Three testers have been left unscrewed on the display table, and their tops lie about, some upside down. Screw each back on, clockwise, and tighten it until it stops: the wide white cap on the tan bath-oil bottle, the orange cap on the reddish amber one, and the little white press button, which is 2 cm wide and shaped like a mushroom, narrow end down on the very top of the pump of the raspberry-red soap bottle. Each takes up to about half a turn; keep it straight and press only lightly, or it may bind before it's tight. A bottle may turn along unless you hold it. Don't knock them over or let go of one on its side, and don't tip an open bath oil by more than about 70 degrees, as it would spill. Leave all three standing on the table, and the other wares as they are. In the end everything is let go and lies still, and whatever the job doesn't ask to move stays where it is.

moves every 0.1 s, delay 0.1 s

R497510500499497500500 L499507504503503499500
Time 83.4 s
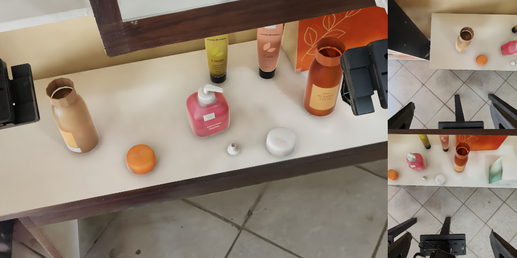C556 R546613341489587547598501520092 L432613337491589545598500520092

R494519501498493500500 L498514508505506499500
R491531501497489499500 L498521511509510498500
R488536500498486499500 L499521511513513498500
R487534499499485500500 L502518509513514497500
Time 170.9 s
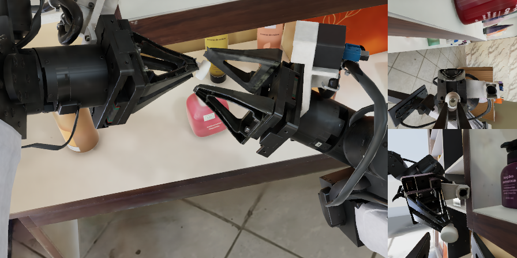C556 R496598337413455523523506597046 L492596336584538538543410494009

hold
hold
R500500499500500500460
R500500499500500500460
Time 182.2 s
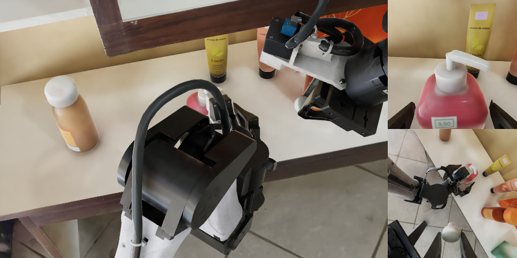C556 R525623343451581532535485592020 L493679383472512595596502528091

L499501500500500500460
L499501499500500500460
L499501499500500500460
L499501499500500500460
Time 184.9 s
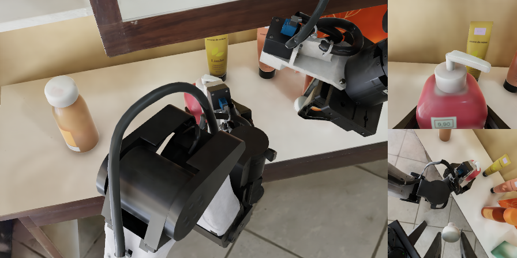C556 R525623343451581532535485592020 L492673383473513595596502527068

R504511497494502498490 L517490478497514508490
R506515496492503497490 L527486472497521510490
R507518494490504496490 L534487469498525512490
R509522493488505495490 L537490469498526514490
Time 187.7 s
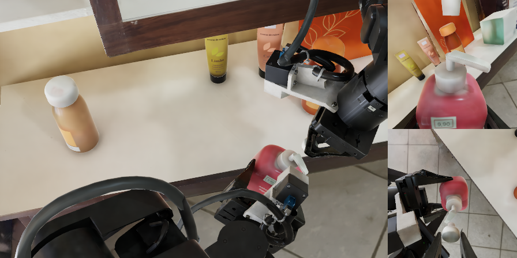C556 R529640339460591510546510588020 L518664342539516591582539458068

R500507498 L502505499
R501506498 L500505499
R501504498 L500503500
R500502499
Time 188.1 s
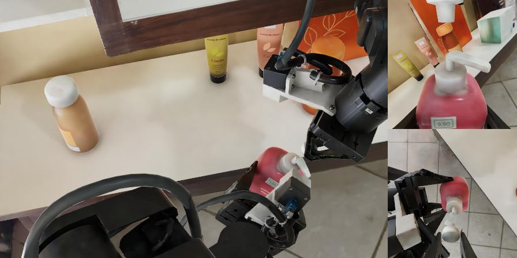C556 R529642339462592509545511588020 L518665342540517590581540457068

hold
hold
hold
hold
hold
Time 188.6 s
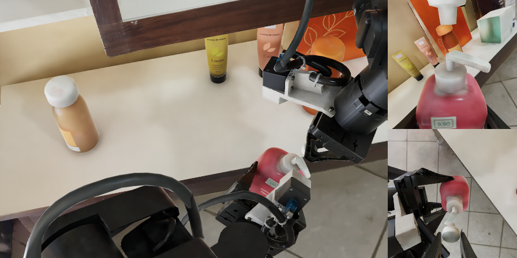C556 R529642339462592509545510588020 L518665342540517590581540457068

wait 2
R500501501498506502490
R500503501496512503490
R500504502495517505490
R499503502494520506490
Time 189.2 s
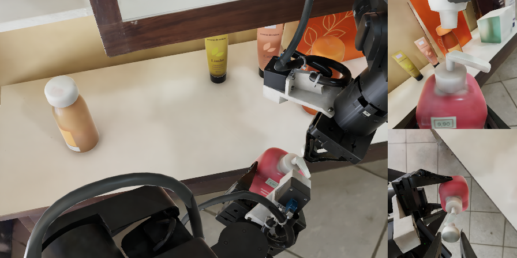C556 R529643339462592509550512586020 L518665342540517590581540457068

R499503502495516505490
R498503501496511504490
R498503501497506503490
R497502501499503503490
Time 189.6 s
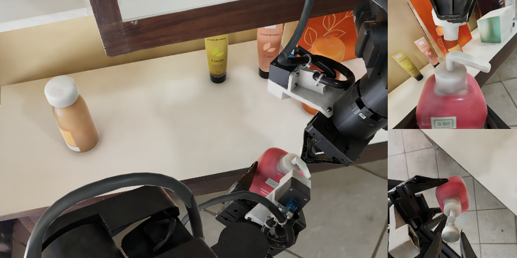C556 R528645339461591511560517578020 L518665342540517590581540457068

R497501501
R498500500
R498499500
R499498500
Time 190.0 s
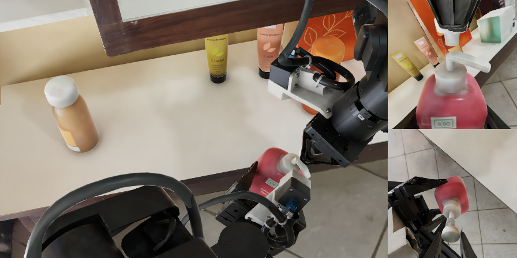C556 R528646339461591511561517577020 L518665342540517590581540457068

R499498500
R499498500
R498499500
hold
hold
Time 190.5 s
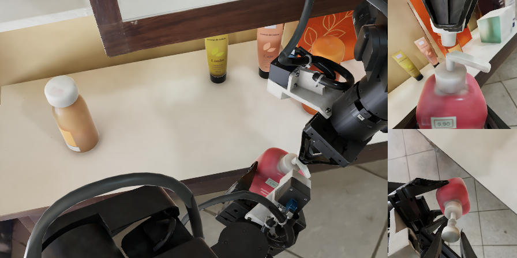C556 R528645339459591511561518577020 L518665342540517590581540457068

hold
hold
hold
R503500501
R505500501499500499490
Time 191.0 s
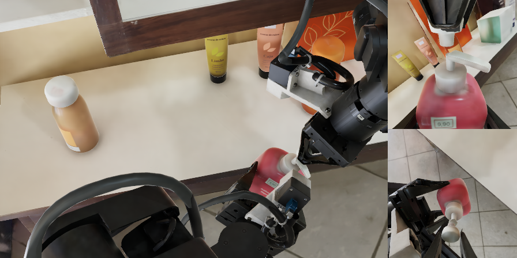C556 R527645339459590511561519577020 L518665342540517590581540457068

R504501502
R502502502
R500503501
R500504501
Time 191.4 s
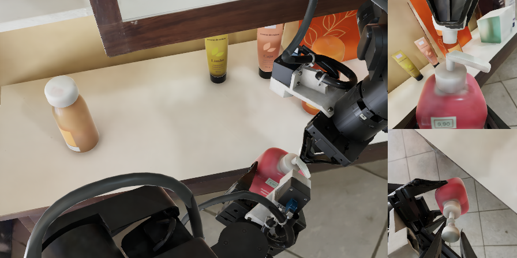C556 R528645340459590512562519576020 L518665342540517590581540457068

R500504501
R500503501
R500503501
R500503501
R500503501
R501502501
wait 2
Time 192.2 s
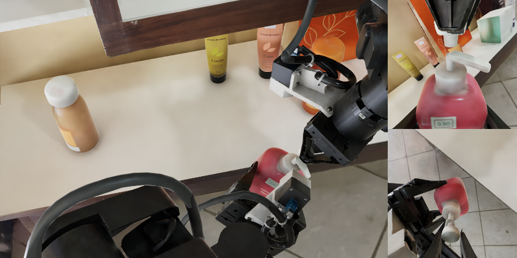C556 R528646340459591511562519576020 L518665342540517590581540457068

hold
hold
R500501499
R499501499
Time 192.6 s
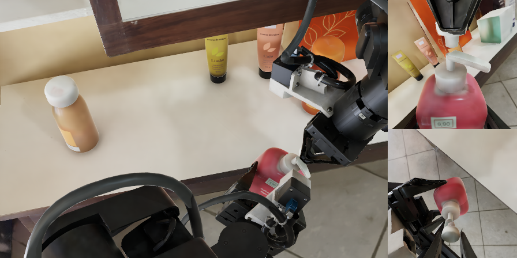C556 R528646340459591510562519576020 L518665342540517590581540457068

R498502499
R498501499
R498501499
R497501499
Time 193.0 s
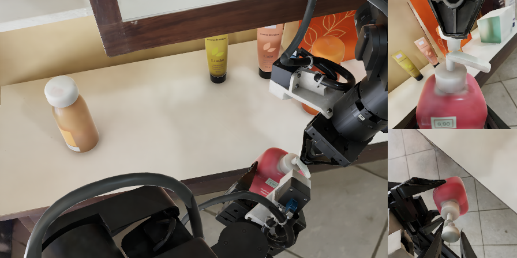C556 R528647340460591510562519576020 L518665342540517590581540457068

R497502499
R497502499
R498502499
R498502499
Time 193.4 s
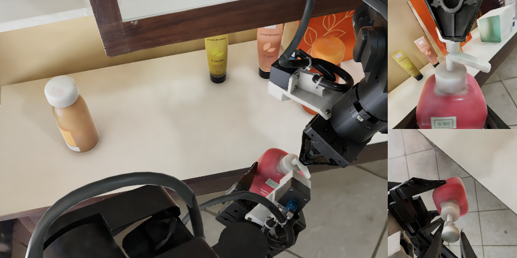C556 R528647340460591510561518577020 L518665342540517590580541457068

R497503499
R496504499 L500498500
R496506499 L500497500
R497506500 L500497500
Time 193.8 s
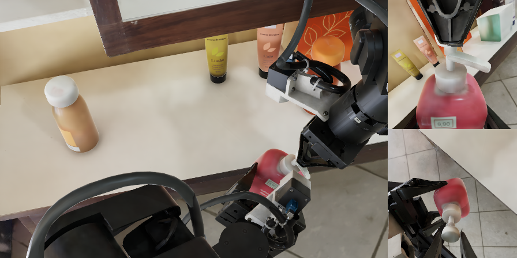C556 R527649340459591510560519577020 L518666342540518590580541456068

R497506501 L500497500
R497506501 L500498500
R498504500499502500490 L500498500
R499503500 L500498500
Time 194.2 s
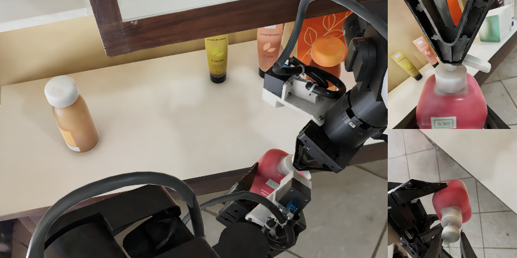C556 R526651340459591509560519577020 L518666341540517590580541456068

R498505500498501500490 L500498500
R498505499495509501490 L500498500
R498504499492516502490 L500498500
R498503499488523502490 L501497500
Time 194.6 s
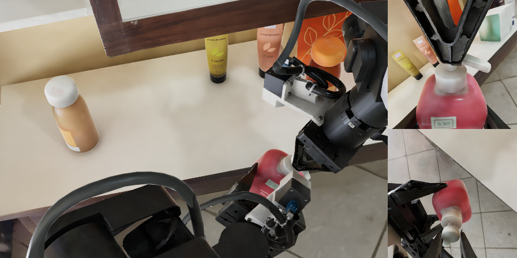C556 R526651340459591509563521575020 L518666341540518590580541456068

R499503499487527502490 L501497500
R499503499486530502490 L501497500
R499503499485531502490 L501497500
R499503499485532502490 L501497500
